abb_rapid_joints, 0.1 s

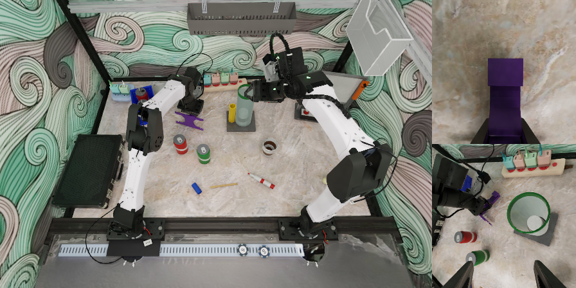R joints 17 94 94 -49 -21 13, 397 -118 271, 48 53 -70, 32 -85 -41, 64. L joints -20 140 123 -59 0 0, 501 120 40, 22 -9 -97, -34 -94 1, 28. Camera -157 2 876, 51 2 -86, 0 -100 -2
T_ROB_R: MoveAbsJ [17.0,94.0,93.8,-48.5,-20.6,13.5], vmax, fine, tool0;
T_ROB_R: g_MoveTo 63.6;
T_ROB_L: MoveAbsJ [-20.3,140.3,123.4,-58.9,0.2,-0.2], vmax, fine, tool0;
T_ROB_L: g_MoveTo 28.0;

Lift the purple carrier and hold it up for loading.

T_ROB_R: MoveAbsJ [13.4,87.5,83.5,-41.3,-34.0,19.0], vmax, fine, tool0;
T_ROB_R: g_MoveTo 64.5;
T_ROB_L: MoveAbsJ [-20.5,138.5,128.1,-65.6,7.4,-2.2], vmax, fine, tool0;
T_ROB_L: g_MoveTo 0.0;
